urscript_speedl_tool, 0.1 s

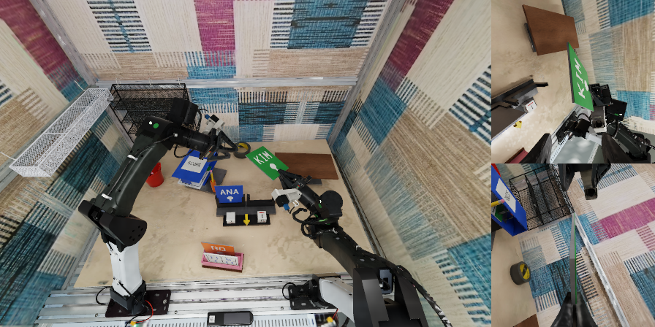R 118 520 402, -68 -19 71, 35 -93 9, 4. L -52 447 433, 86 51 9, 52 -83 -21, 50. Camera 784, -1 76 65, 100 1 0

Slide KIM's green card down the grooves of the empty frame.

speedl(in_tool([0.005, -0.005, -0.002, 0.00, 0.00, 0.00]), a=5) # right
rq_move(255) # right
speedl(in_tool([0.055, -0.031, 0.079, -0.14, 0.02, -0.46]), a=5) # left
rq_move(124) # left
